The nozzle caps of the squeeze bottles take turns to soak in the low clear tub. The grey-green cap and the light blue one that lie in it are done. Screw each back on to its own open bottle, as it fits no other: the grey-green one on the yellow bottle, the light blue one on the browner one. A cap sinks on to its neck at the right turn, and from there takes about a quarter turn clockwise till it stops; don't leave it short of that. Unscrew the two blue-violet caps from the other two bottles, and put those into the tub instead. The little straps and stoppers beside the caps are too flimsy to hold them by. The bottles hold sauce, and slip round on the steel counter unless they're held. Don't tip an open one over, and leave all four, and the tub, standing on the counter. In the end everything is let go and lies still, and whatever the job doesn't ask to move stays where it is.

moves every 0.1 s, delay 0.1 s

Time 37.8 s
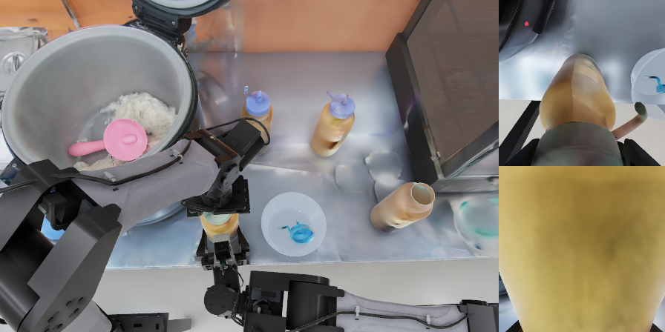C566 R489706301485506599599500515074 L490673301501600501600499508070

L495497496
L495497496
L495497496
L496497496
L496497496
L496498496
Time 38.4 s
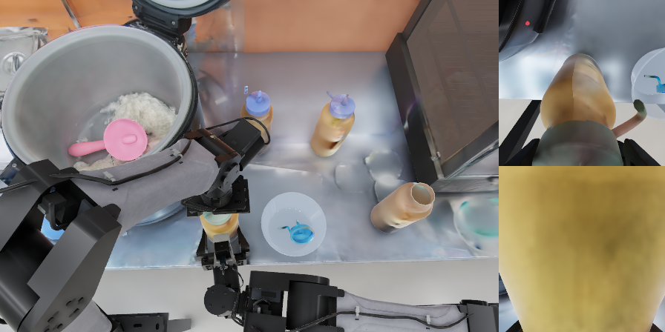C566 R489706301485506599599500515074 L490672301500600500600500508070

L497498497
L498498498
L498498499
hold
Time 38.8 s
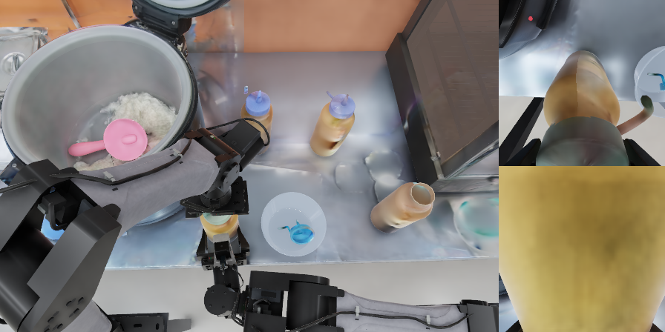C566 R489706301485506599599500515074 L490672300499600499600501508070

hold
hold
hold
hold
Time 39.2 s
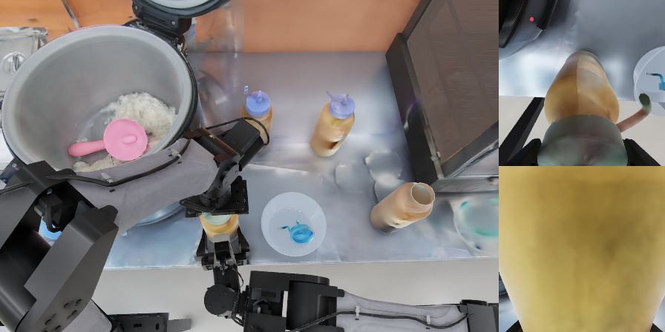C566 R489706301485506599599500515074 L490672300499600499600501508070

hold
hold
L499502499500500500460
L499501499500500500460
L501502500500500500460
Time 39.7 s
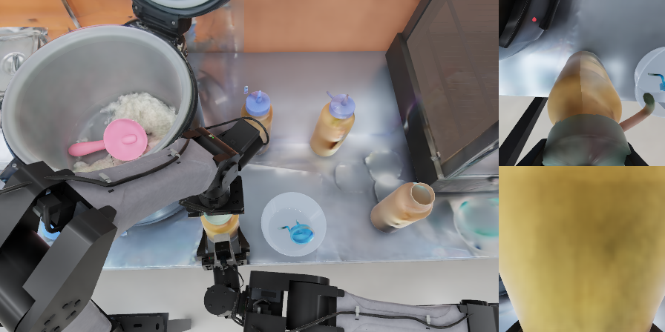C566 R489706301486506599599500514073 L489671300499600500600501508056

L501502500500500500460
L501502500500500500460
hold
L501502500
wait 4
L501505500
L501508500
L500510500
L500513500
L499516499
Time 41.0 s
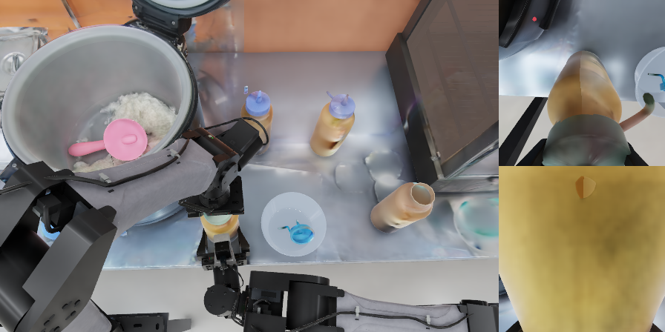C566 R489706301486506599599500514073 L489672300499600500600501508056

L499517499
L499517499499504500490
L499516499499508501490
L500516499499518501490
